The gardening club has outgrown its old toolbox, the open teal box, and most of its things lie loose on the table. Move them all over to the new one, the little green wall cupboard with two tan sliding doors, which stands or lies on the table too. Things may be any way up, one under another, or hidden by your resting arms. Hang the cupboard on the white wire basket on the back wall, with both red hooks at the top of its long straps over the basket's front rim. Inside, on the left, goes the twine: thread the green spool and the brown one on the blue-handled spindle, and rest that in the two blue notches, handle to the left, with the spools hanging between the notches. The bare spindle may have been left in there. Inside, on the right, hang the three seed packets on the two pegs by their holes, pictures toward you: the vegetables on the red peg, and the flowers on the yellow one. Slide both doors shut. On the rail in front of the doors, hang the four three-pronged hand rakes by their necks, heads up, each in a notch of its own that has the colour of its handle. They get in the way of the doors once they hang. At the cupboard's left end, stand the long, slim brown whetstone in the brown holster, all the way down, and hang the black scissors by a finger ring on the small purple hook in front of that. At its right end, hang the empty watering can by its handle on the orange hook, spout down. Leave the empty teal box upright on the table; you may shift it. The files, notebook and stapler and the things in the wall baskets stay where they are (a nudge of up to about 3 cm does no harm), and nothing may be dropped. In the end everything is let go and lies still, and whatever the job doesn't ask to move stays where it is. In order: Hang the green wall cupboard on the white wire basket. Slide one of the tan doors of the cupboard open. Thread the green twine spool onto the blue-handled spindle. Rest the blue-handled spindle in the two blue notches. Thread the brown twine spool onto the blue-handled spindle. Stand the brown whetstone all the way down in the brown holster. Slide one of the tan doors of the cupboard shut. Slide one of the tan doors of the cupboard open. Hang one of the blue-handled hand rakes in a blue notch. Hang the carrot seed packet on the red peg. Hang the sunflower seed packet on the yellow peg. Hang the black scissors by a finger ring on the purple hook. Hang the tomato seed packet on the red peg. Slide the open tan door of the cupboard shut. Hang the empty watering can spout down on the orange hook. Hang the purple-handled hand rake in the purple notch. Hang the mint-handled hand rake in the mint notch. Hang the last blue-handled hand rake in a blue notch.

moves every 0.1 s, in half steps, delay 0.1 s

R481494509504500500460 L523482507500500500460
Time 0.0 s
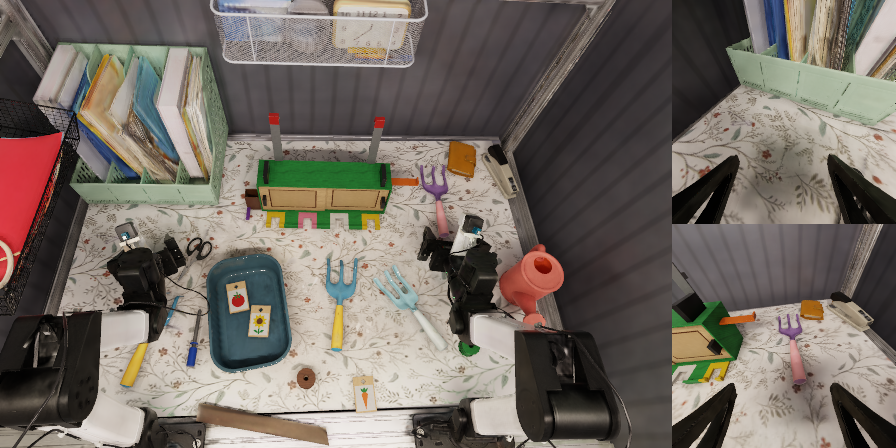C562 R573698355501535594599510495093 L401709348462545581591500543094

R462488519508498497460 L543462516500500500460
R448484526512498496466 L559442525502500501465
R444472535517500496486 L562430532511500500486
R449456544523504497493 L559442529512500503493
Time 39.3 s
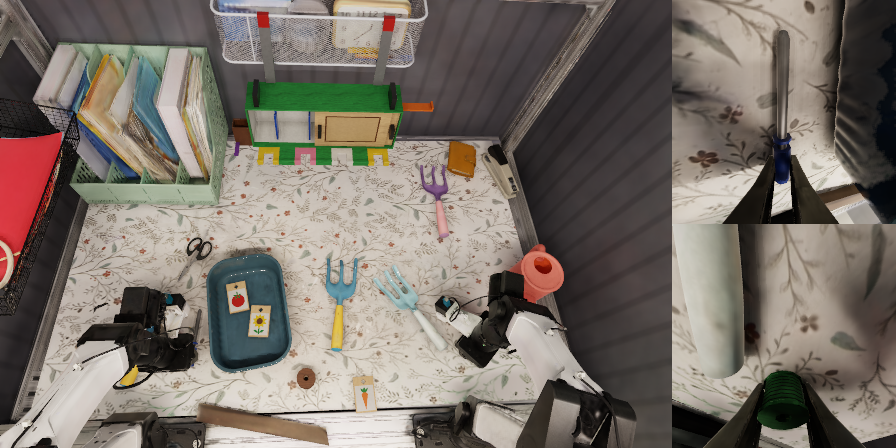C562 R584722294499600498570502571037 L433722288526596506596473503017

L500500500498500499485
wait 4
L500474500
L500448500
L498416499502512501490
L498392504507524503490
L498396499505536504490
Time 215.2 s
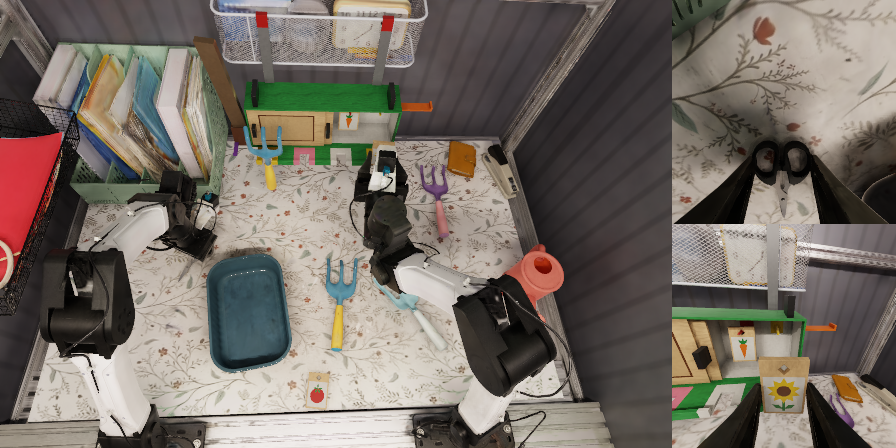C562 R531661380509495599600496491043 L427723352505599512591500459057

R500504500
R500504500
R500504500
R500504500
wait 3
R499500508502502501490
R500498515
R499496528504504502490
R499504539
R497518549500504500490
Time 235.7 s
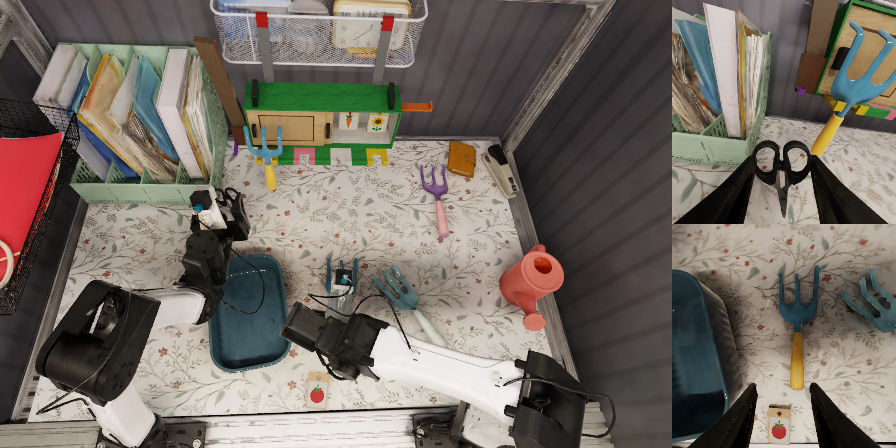C562 R506700300493590543599510493051 L448686369500510600598481502057

R488518404463498511500 L497428538536492487490
R492522404462500508500 L496442535528494490490
R496524405463500506500 L495450533524494490490
R505520426471500503500 L496456526521496491490
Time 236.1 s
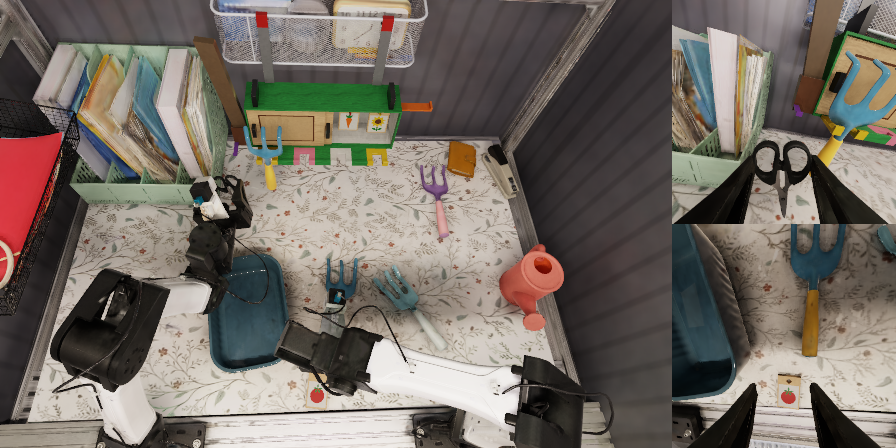C562 R502702288486595527598516493051 L448682374497501600598478503057

R506520438474500500500 L496460520518496492490
R508518445478500500500 L496464516518496494490
R508518445479500498500 L494466515518498494490
R510518450482498497500 L494468515518498494490
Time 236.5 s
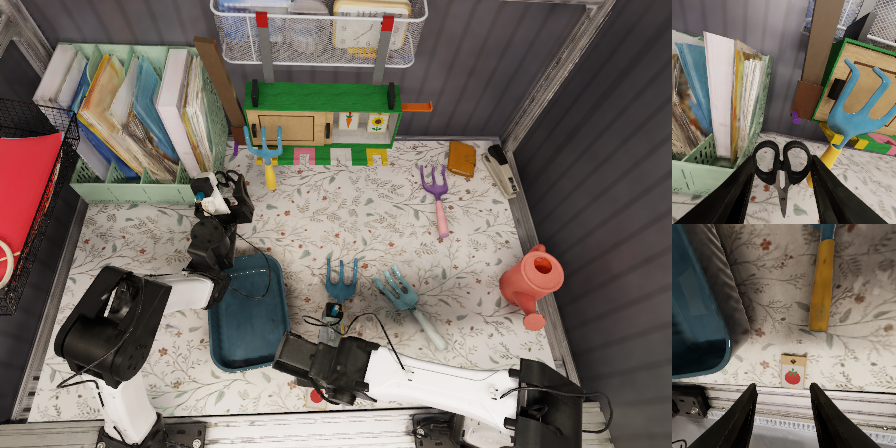C562 R500704280484597516598518492051 L449681376497499600597477503057

R510516456484500498500 L492468514516498494490
R511516463486500496500 L495464513518498494490
R512516466488500497500 L496462514518498494490
R511516468489498495500 L496464514518498494490
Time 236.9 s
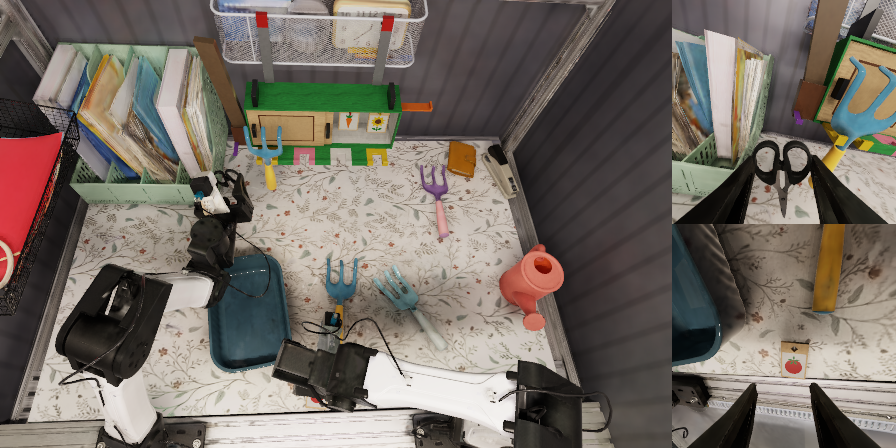C562 R499706275483598510598518491051 L448681377497500600597477503057

R510516470489498495500 L496466514518498494490
R510514472491498496500 L495468513515498495490
R512512477493500497500 L495468511515498495490
R514512482493500495500 L495466511515498495490
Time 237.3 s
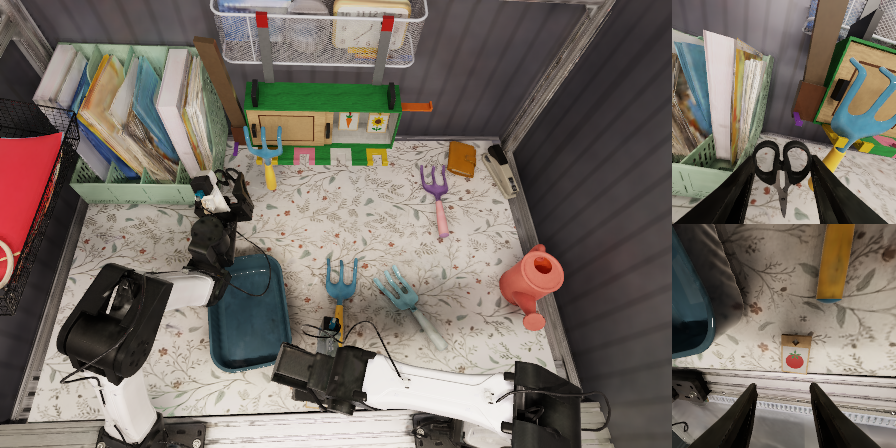C562 R499707272482598506598519491051 L448681377497499600597477503057

R514510486496500494500 L496466509515498495490
R514508488498500495500 L496468509515498495490
R514508488 L495470507515498495490
R514508488 L497478503512498496490
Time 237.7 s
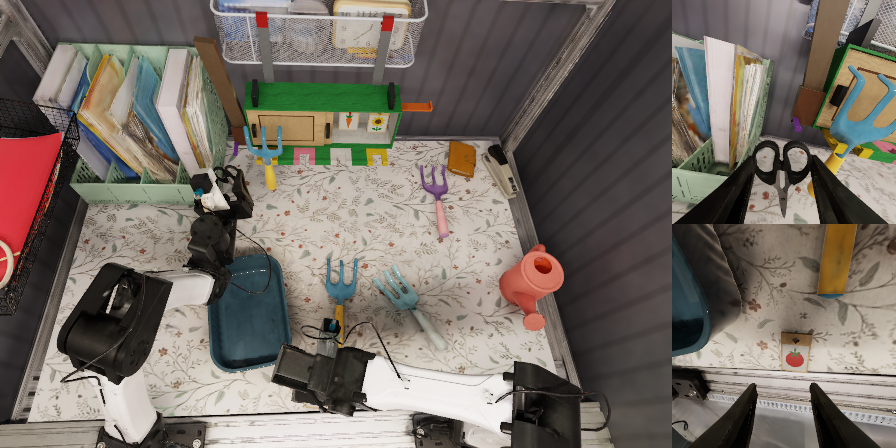C562 R499707272481598505598519491051 L448679378496498600597476503057

R513506490 L497484501510498498490
R510504496 L500488500505500498490
R508502497 L500492500
R505500498
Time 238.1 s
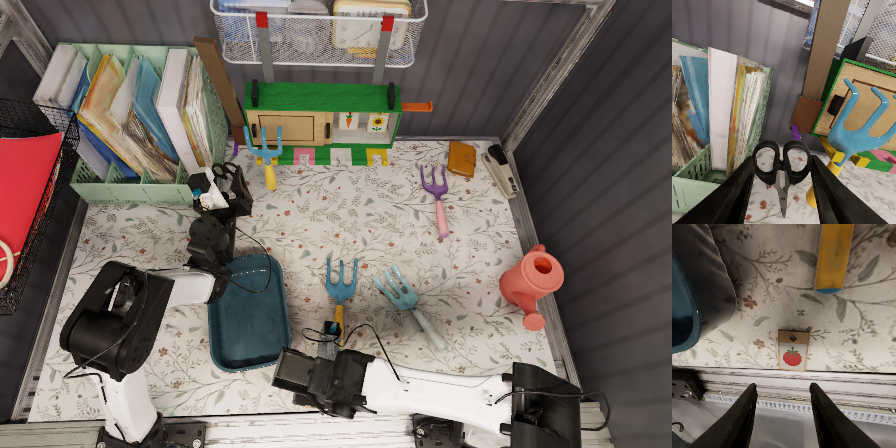C562 R500708271483598504598518491051 L448677379496493600597475502057

R504500500
hold
hold
hold
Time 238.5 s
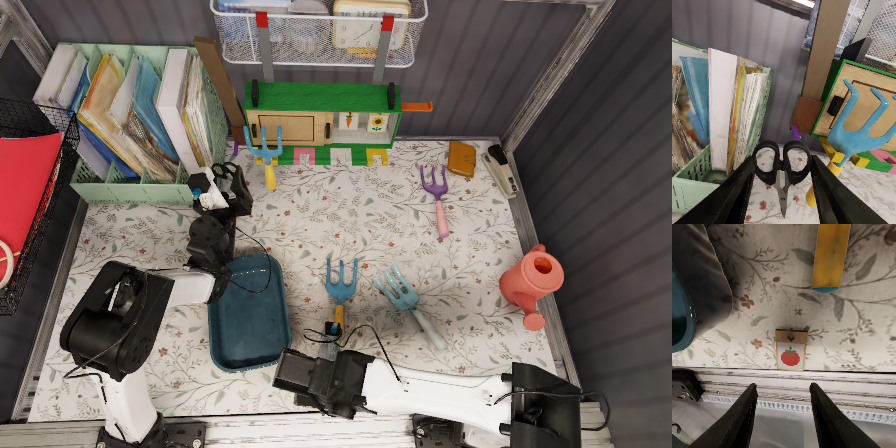C562 R500708270483599504598517491051 L448677379496492600597475502057

R500498500500500500517 L502498516503498499490
R500498500500500500517 L504496532505498498490
R500498500500500500509 L505498541
L501510539503498499490
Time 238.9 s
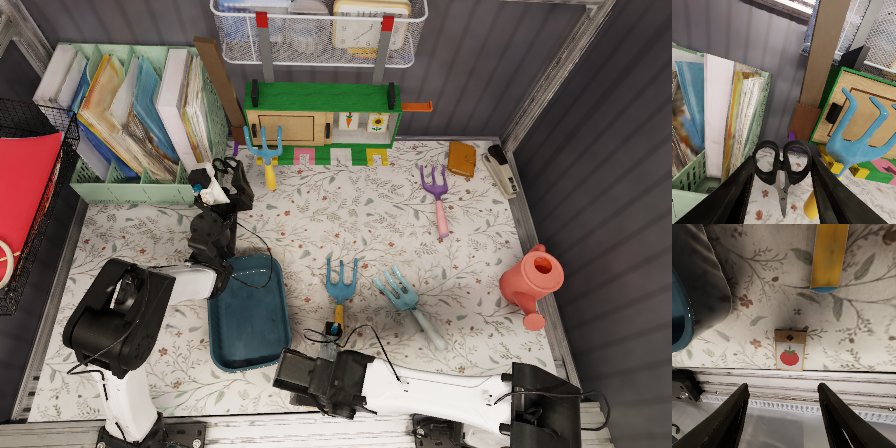C562 R500708270484599504598517490067 L449675382495489599596474502057

L499516534
L500518532500498500490
R498522499499500493500 L502518527
R498540499497500486500 L502518520
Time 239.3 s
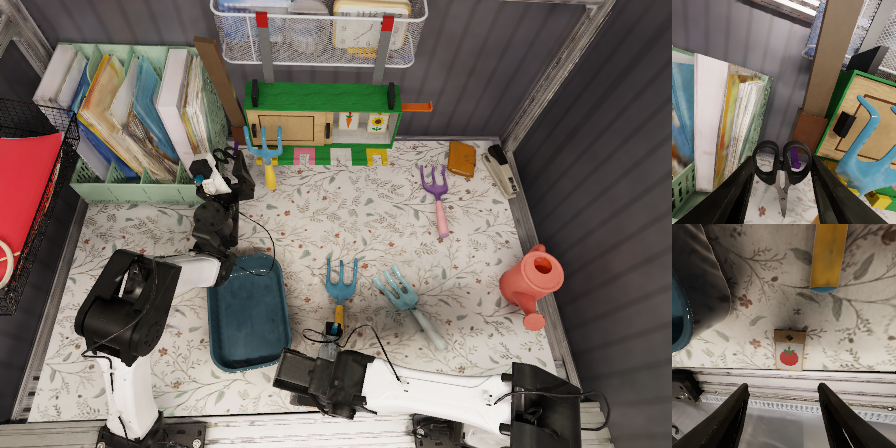C562 R501708270484599504598516490068 L448674387493487599596472503057

R497554497495498481500 L505516515497500501490
R494552498494498482500 L506522511
R487536499496498488500 L510528508
R482524501499500493500 L512530507495502502490
